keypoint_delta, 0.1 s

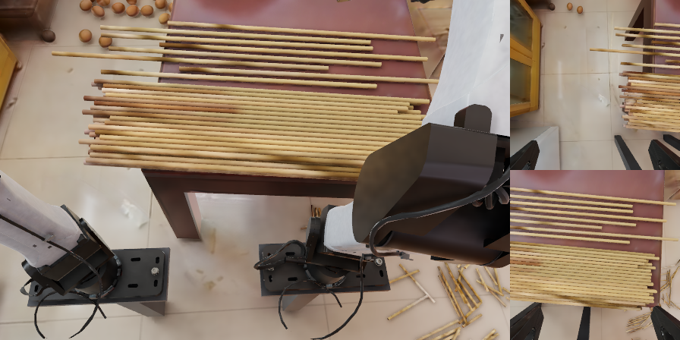R 168 292 405, -2 88 48, 100 -1 5, 95. L -398 288 380, -2 87 49, 100 0 4, 95. Camera 608, 4 89 46, 100 -4 0

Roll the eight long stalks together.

R501503509542496509462499499 L503502508454497507534499501
